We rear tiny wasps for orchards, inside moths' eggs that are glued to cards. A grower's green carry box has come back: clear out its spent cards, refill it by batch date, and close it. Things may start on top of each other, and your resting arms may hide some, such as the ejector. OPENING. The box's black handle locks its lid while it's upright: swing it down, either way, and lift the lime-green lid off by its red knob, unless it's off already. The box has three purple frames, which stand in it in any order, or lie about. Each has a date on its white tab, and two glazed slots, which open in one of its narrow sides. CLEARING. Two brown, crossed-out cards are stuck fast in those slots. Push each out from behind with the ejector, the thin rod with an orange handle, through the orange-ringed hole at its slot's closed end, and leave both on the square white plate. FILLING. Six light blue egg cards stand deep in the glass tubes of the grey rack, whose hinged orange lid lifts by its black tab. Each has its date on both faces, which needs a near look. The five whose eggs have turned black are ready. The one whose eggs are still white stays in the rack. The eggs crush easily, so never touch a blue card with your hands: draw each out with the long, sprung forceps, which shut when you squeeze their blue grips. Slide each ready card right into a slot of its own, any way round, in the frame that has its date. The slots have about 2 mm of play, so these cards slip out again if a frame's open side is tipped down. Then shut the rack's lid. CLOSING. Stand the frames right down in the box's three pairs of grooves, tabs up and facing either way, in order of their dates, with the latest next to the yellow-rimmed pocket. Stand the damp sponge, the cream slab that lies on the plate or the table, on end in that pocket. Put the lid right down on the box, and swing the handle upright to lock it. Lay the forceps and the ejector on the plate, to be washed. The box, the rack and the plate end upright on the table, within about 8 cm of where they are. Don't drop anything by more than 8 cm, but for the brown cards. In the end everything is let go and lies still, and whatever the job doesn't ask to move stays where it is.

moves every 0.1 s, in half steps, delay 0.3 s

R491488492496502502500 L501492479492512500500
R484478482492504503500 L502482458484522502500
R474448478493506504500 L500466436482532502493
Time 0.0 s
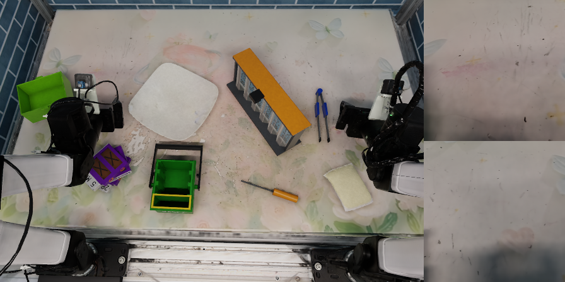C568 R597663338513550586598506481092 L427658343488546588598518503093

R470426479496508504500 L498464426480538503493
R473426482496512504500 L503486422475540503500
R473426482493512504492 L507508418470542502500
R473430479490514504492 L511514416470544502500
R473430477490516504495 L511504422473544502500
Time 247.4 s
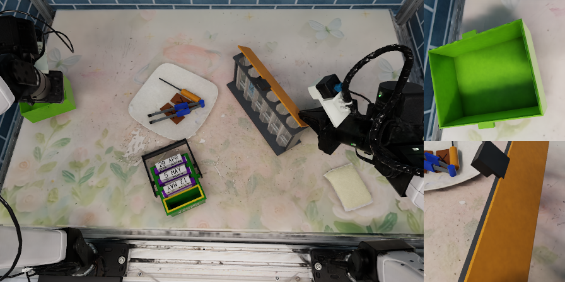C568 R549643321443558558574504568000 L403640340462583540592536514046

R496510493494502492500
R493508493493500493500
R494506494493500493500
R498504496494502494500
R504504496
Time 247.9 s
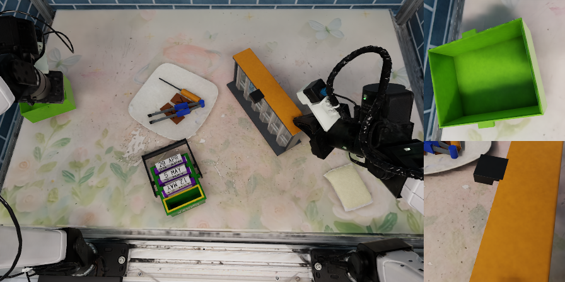C568 R547645319447564556574503567000 L403640340462583540592536514046

R506502497
R506502497
R504500496
R503500497
hold
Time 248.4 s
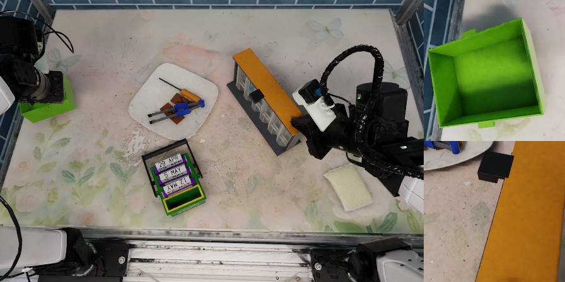C568 R546646319448566555574503567000 L403640340462583540592536514046

R500496500
R500496500
R500496500
R500496500
R500496500
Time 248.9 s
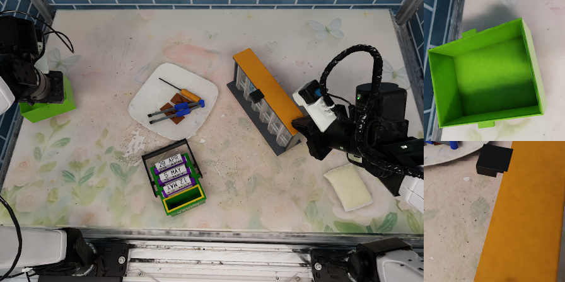C568 R547647319449567554575503566000 L403640340462583540592536514046

hold
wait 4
R507486484494498500500 L499506527513496490500
R515470467489496497500 L500514558524490481500
R527464457486498495500 L499524582535486472488
R536470451481498493500 L498528598540484467488
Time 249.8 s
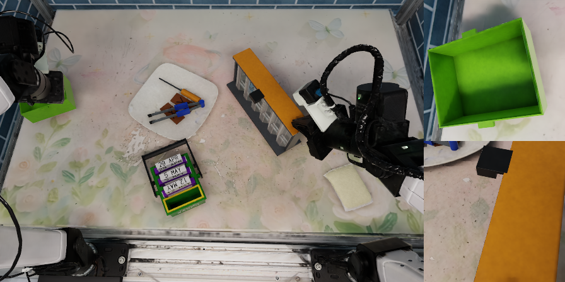C568 R547646318449567554575504566000 L403640340462583540592536514046

R550506440469502487514 L495522601545484465494
R559534429457504481512 L494516599546484467500
R544540440463500484509 L497502575538488475500
R551540438461502482540 L499500568532490478500
R561540437460504478540 L496504562531492480500
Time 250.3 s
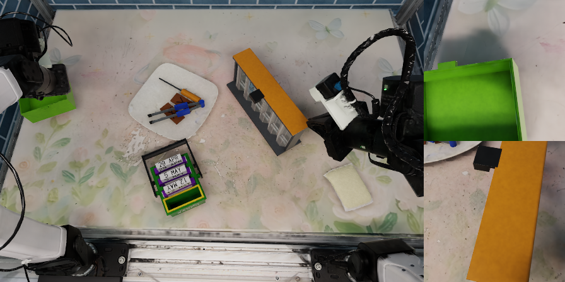C568 R555638313454573550578505563012 L401649353471582548595518527034

R554534449467504482540 L494506552525494483500
R558540445463506481540 L495514540520496488500
R562544441459506480533 L498516531517498494500
R576544435454508475514 L500526523513500495500
R581544430450508474500 L500540514510500496500
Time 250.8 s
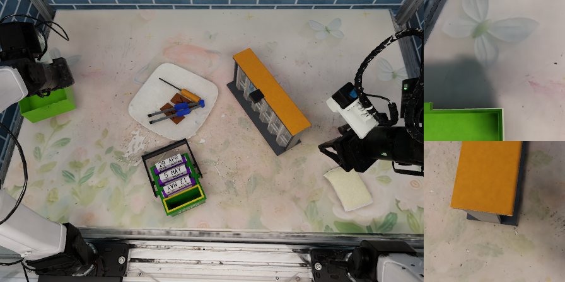C568 R565642305464585539582508557078 L399653360476580555594505534034

R558538439460504481500 L502532510507500496500
R557538438457504481500 L502524510507500496500
R562536435457504481500 L500518508507500496500
R554532444460504484500 L502516507507500496500
R554532444460506487500 L502514504506500497500
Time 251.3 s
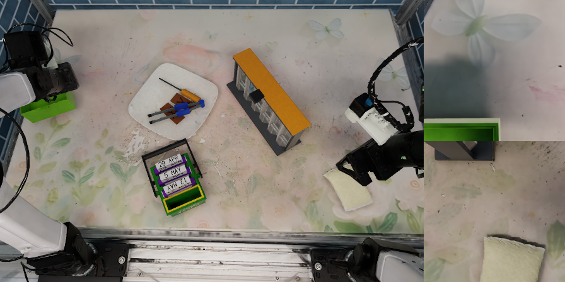C568 R578646297479595523587508548091 L399660361476579556594504534034

R551532444462508488500 L500506506506500497500
R541528451466506492500 L500500508507500496500
R525522460474502495500 L500500508506500497500
R505514469482496499500 L502500507506500497500
R498510473484496502500 L500502506
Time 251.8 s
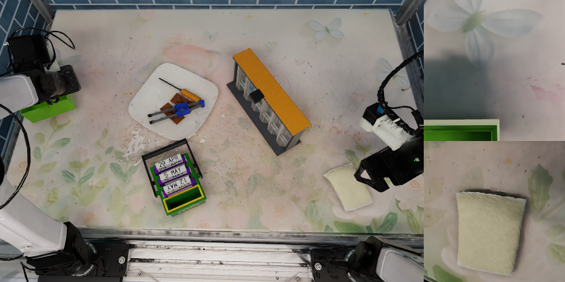C568 R590650291489599508592507538091 L399662361476579557594504534034

R497510475486496503500
R497510475486496503500
R497510475486496503500
R497510477486496503500 L501500499500500500466
R497508483489498503500 L501500499500500500466
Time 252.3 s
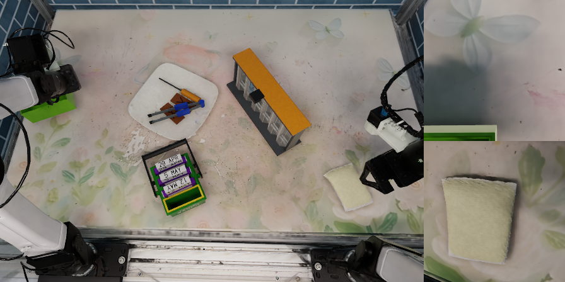C568 R591651290491599506592506538091 L399662362477578559594502534034

R497504489493498502500 L501500499500500500485
R498502493
hold
hold
hold
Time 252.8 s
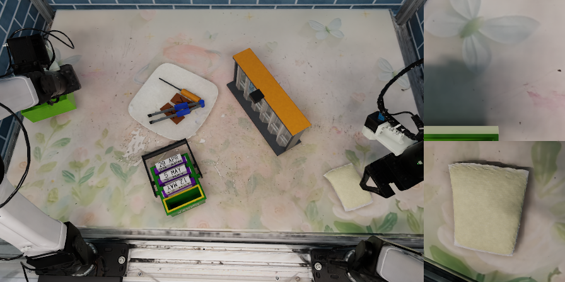C568 R591652288490599499592510539091 L399662362477577559594501534003

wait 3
L501490496497500500498
L501480493
L501468493
L501460493
L500454494
L500446503
L499440510
L498434517509500503498
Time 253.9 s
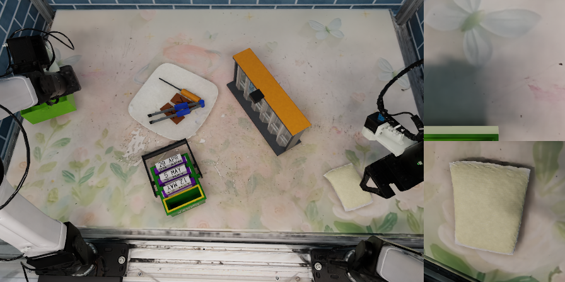C568 R591652287490599499592510539091 L400662360478580556594502534003

L496428521511500503498
L495426523513500504498
L495428520513500504498
L495436520513500504498
L496442518513500504498
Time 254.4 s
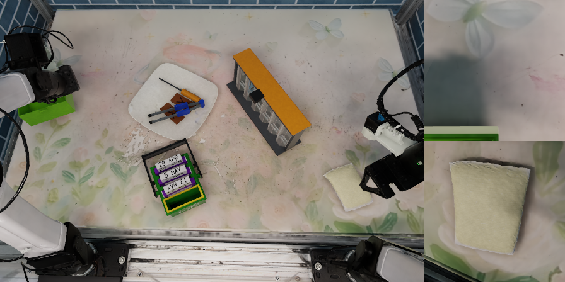C568 R591652287490599499592510539091 L400660359478581554594502535003

L496444518513502504498
L496444518513502504498
L496444518513502504498
L496450518511502503498
L497466514509500503498
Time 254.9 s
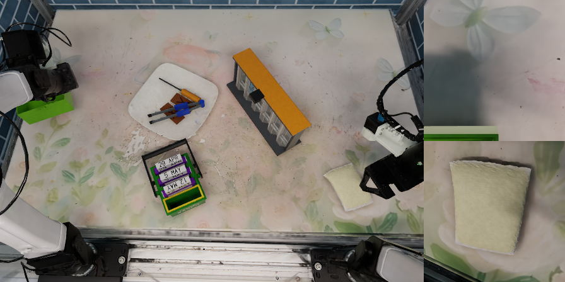C568 R591652287490599499592510539091 L400658360478581555594502535003

L499488504
L500506497
L500508497
L500506497
L500508497
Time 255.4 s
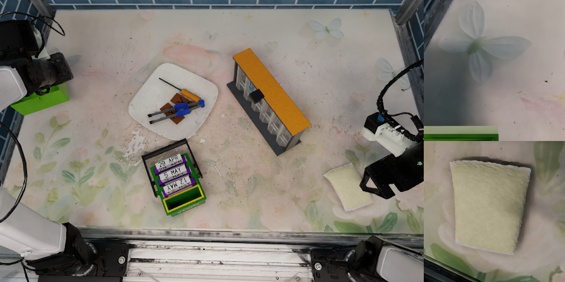C568 R591652287490599499592510539091 L399651362477577560594501535003

L500508497
L499506499
L499506499
L499506499
L500506497
L499506499
L499506499
L500506497
L499506499
L499506499
L499506499
L500506497
L500506497
R497516511493510490500 L524504490494498483498
R495532523484518479500 L549502481491494469498
R484550529475520471500 L570496479489490454498
R478560532470520468500 L585480484492488445498
R478560532470518468500 L588464495496486441498
R477558536472516468500 L585456498497484439498
R482548539483512475500 L583456497495484439498
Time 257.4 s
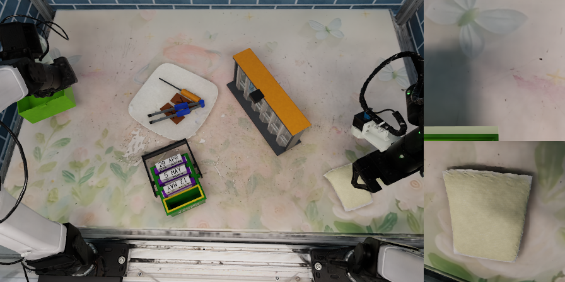C568 R587658290499599488593505536091 L405654358487584553592490539003

R488542541493508482500 L585456498493484438498
R498538531500506489500 L583456500492486439498
R499538524501502493500 L585458501490486438498
R499540518 L585462501486486437498
R500544508 L585468504485488435498
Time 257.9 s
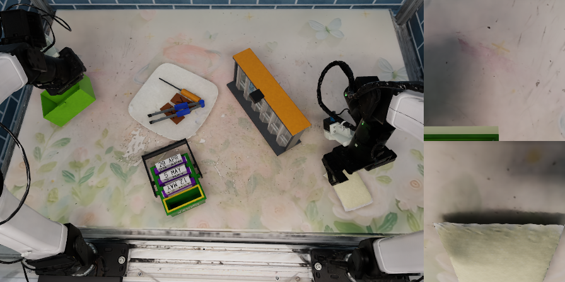C568 R583670294510596473595499531091 L417649359508586549580465548003

R501542496496500496500 L585472504482488435498
R500536489493500496500 L584476503479490435498
R501524493493500496500 L584472505476490435498
R500516494494500497500 L582466507476490435498
R500510494496500496500 L581464508475492434498
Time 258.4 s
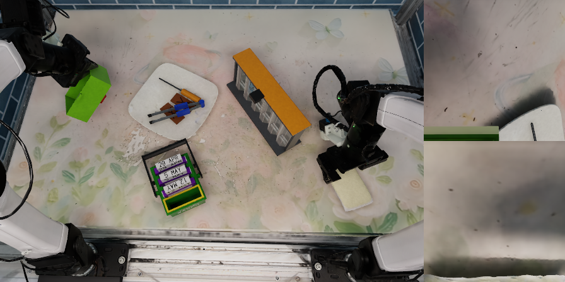C568 R583676295511596474595498531091 L427644361531583546561445557003

R500506494 L579464507473492433498
R500506492494498497500 L577464507472494434498
R500506492494498497500 L575464506470494433498
R501506493494498497500 L572462506469496434498
R501504493 L571460507467498433498
